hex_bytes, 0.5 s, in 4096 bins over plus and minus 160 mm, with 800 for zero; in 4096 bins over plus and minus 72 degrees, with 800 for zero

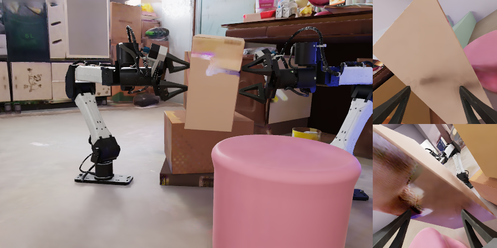R 168 56 914, -100 6 4, 7 71 70, 94. L -1 50 939, 99 -4 -16, -9 66 -74, 90. Camera 439, 0 20 98, 100 -2 0

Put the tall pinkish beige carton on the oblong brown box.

B813E48437FA8E37AD021B9747894D7D68AE8320B1
